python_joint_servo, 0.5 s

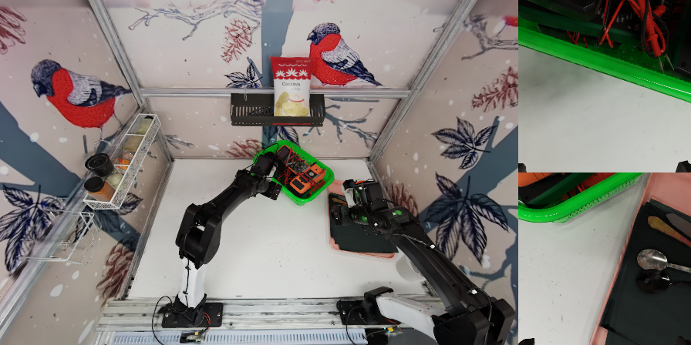R joints 16 66 60 -49 3 4, 297 -239 193, 55 10 -83, 17 -99 0, 79. L joints -31 114 97 -38 0 -1, 446 40 141, 47 -27 -84, -49 -87 1, 88. Camera -91 91 887, 64 -2 -77, -1 -100 1
right.servo_j([0.271, 1.157, 1.052, -0.847, 0.061, 0.072])
right.gripper.move(0.079)
left.servo_j([-0.536, 1.996, 1.699, -0.666, 0.006, -0.021])
left.gripper.move(0.088)

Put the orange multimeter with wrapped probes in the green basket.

left.servo_j([-0.536, 1.992, 1.699, -0.666, 0.006, -0.021])
left.gripper.move(0.089)
